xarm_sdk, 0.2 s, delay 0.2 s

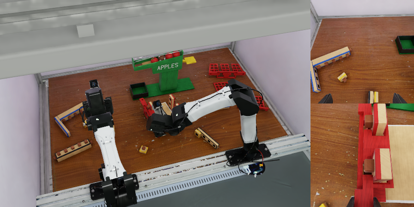R 194 67 106, 70 14 -70, 18 -98 -1, 21. L 260 307 253, 86 -4 -51, -3 -100 2, 65. Camera -598 311 1164, 65 -19 -74, -27 -96 1
right.set_servo_cartesian([193.9, 66.7, 106.3, -179.0, -45.2, 9.6])
right.set_gripper_position(197)
left.set_servo_cartesian([259.9, 307.2, 252.6, 178.0, -59.6, 0.0])
left.set_gripper_position(612)

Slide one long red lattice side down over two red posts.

right.set_servo_cartesian([194.2, 67.3, 95.4, -181.3, -44.3, 11.2])
right.set_gripper_position(0)
left.set_servo_cartesian([259.9, 307.2, 252.6, 177.8, -59.6, 0.2])
left.set_gripper_position(621)
